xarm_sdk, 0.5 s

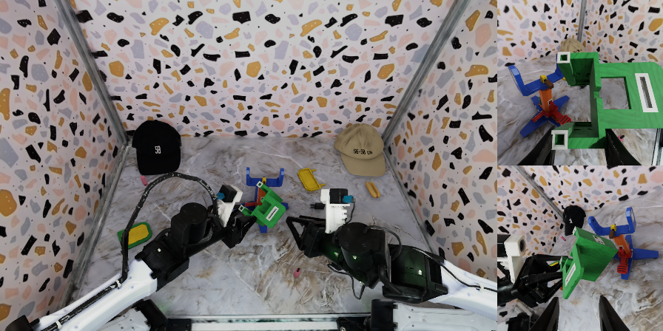R 170 -61 309, 74 57 -35, 34 -77 -53, 37. L 229 56 244, 59 -76 -28, -74 -64 17, 46. Camera -139 70 867, 65 -3 -76, -2 -100 3
right.set_servo_cartesian([170.3, -61.3, 309.4, -123.5, -50.2, -25.4])
right.set_gripper_position(343)
left.set_servo_cartesian([229.3, 55.7, 243.6, 147.8, -71.0, -18.4])
left.set_gripper_position(423)

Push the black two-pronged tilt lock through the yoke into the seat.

right.set_servo_cartesian([191.4, -70.9, 279.9, -170.0, -55.3, 22.0])
right.set_gripper_position(348)
left.set_servo_cartesian([229.7, 55.2, 247.9, 146.1, -71.8, -16.7])
left.set_gripper_position(302)
